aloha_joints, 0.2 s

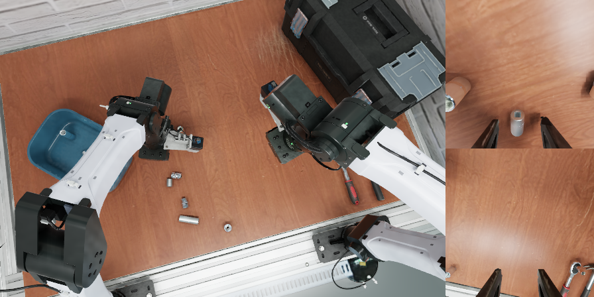R joints 30 83 72 -65 4 14, 265 -167 165, 23 5 -97, 26 -97 1, 40. L joints -29 124 90 -57 0 81, 352 110 19, -2 0 -100, -93 36 1, 40. Camera 153 -1 768, 20 -6 -98, -25 -97 0
[-0.506, 2.157, 1.574, -0.996, 0.004, 1.411, 0.46, 0.516, 1.450, 1.252, -1.134, 0.074, 0.240, 0.45]

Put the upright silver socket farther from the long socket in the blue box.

[-0.507, 2.162, 1.576, -0.991, -0.003, 1.411, 0.47, 0.516, 1.450, 1.252, -1.134, 0.074, 0.240, 0.47]
